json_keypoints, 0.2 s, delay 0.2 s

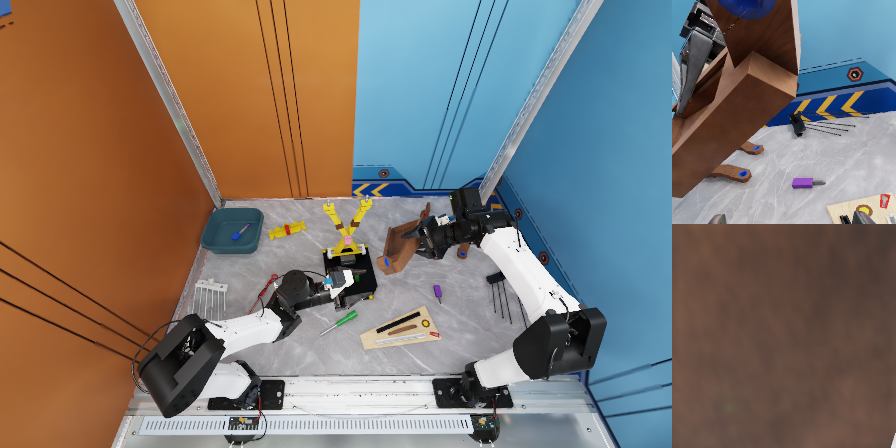R 333 -148 241, 29 68 -67, -54 -46 -71, 43. L 215 -16 227, 22 -97 3, -94 -22 -25, 57. Camera -129 51 876, 64 1 -76, 0 -100 -1
{"right": {"points": [298.5, -229.8, 321.2, 350.4, -133.2, 263.2, 316.5, -162.5, 218.6]}, "left": {"points": [188.9, 101.1, 223.5, 179.2, -24.4, 217.8, 251.8, -7.3, 236.7]}}

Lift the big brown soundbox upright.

{"right": {"points": [266.3, -236.7, 319.0, 297.4, -137.5, 258.1, 283.6, -143.4, 244.8]}, "left": {"points": [196.1, 90.0, 246.6, 173.3, -33.6, 255.8, 241.2, -19.5, 289.8]}}
